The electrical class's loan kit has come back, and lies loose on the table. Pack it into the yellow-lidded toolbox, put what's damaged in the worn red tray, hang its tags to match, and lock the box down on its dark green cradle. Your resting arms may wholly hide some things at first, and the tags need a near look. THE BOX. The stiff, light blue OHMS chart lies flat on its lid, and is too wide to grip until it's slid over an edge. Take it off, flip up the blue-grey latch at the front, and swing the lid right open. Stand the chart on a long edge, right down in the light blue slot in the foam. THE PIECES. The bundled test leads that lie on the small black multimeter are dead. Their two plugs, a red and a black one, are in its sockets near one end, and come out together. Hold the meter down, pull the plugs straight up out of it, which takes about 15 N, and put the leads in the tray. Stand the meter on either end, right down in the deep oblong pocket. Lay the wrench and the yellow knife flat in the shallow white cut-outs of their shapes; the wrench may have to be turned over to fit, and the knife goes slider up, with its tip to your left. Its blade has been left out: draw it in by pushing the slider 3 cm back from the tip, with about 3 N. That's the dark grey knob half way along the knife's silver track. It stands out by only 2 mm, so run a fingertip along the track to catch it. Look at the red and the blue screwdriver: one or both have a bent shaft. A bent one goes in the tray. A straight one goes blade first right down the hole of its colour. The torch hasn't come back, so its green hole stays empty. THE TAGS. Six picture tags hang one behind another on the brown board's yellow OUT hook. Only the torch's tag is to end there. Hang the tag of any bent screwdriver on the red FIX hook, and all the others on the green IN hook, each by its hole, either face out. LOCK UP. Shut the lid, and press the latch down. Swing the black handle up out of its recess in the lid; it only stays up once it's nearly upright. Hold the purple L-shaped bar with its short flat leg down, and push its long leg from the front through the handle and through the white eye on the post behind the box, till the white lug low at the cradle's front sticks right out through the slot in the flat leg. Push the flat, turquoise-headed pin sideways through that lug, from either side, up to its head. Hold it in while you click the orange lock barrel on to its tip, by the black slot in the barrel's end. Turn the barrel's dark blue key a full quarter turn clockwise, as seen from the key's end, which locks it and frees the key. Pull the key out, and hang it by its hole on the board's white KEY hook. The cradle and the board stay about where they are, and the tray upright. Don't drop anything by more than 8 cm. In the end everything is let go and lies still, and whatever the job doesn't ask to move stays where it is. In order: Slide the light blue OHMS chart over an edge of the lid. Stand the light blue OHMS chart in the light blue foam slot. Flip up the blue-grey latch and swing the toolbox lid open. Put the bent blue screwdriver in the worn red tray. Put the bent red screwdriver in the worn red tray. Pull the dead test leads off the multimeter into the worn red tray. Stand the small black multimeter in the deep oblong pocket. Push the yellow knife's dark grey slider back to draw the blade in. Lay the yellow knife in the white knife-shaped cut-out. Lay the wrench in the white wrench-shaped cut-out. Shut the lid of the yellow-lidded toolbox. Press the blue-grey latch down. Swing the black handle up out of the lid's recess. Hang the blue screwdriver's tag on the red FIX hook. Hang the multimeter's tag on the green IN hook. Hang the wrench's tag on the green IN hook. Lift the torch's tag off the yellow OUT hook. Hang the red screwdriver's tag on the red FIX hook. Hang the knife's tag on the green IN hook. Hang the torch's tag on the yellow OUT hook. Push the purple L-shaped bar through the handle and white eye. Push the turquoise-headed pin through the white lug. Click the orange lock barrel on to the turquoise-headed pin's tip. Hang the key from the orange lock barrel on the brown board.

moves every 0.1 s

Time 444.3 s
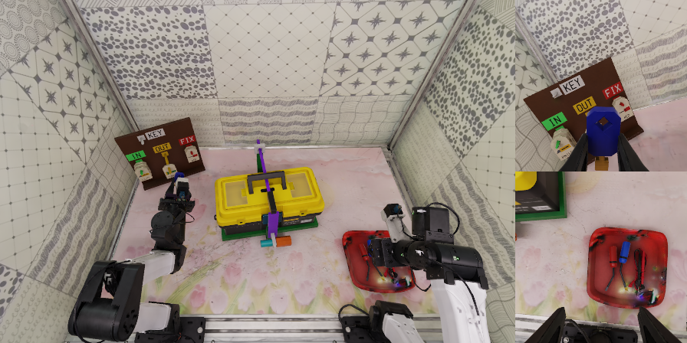C551 R583675315494589546600503507070 L431667372488489599590541515027

R525509502498510495500 L470483528510495486490
R520509502499508496500 L478485521508497489490
R512506503499504497500 L479485520509497489490
R507505503499501497500 L477485522509497489490
R505503503 L470489528508495487490
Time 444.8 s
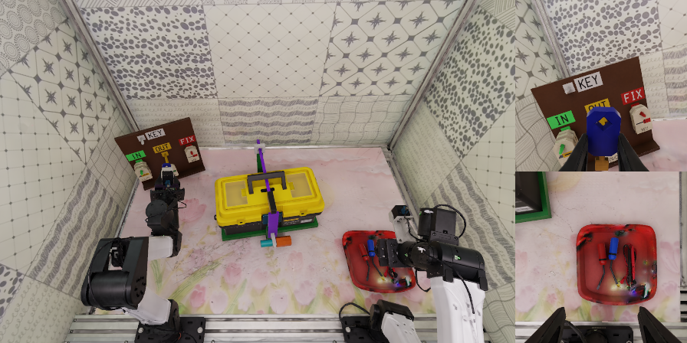C551 R588676315499589545600501500070 L420667382478486597593528525027

R505503503 L478490521507496490490
R505503504 L478490521507496490490
R505503504 L474491523507495489490
R504503503 L466492529507493488490
R502503502 L474493521506495490490
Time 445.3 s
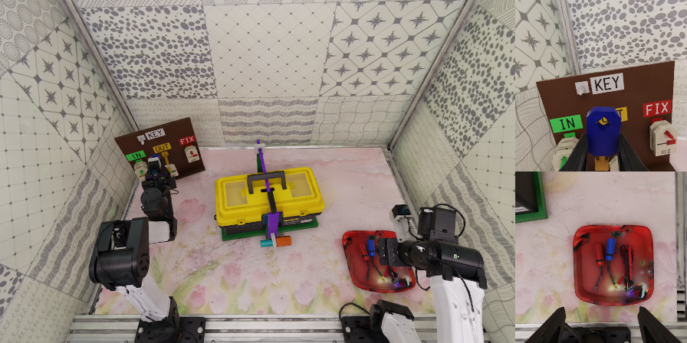C551 R589677315501590545600499499070 L409667391470484594593514533027

R501502501 L477495520505495491490
L479497520504496491490
L478498522503496492490
L479499520502496493490
L486500514501497494490
